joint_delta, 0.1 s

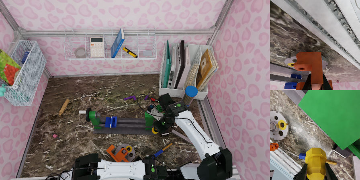R joints 18 79 69 -72 -15 -18, 225 -183 155, 2 29 -96, 61 -76 -22, 28. L joints -89 123 97 -82 -20 42, 62 -32 65, 33 31 -89, -71 70 -2, 14. Camera -88 -45 979, 57 -3 -82, -5 -100 0

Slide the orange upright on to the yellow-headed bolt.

R500500500500500500472 L513500523489526497486
